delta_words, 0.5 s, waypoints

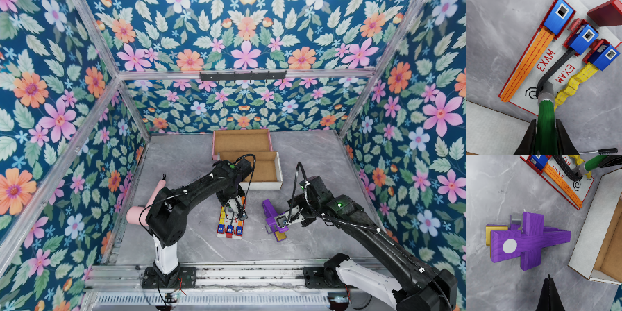R 202 759 308, -41 86 29, -37 -45 81, 0. L -21 815 373, -1 100 0, -89 -1 -46, 20. Camera 910, -1 79 61, 100 2 0

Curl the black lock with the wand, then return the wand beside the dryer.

R right 0 L near 5 ccw 24 tipright 1 close 20
